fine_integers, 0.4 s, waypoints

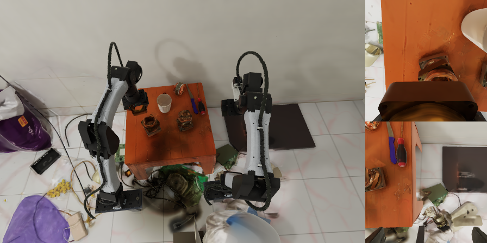R 281 -296 263, 48 0 -88, -1 -100 0, 93. L 388 125 184, 7 -4 -100, 15 -99 5, 71. Camera -132 -47 945, 48 -3 -88, -10 -99 -2
28077,-29580,26282,-30440,204,-7755,9320,38778,12451,18405,30899,2361,1046,7066

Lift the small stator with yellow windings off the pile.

28041,-29544,26259,-30475,344,-7690,9320,43274,17011,12405,30942,4549,423,2969
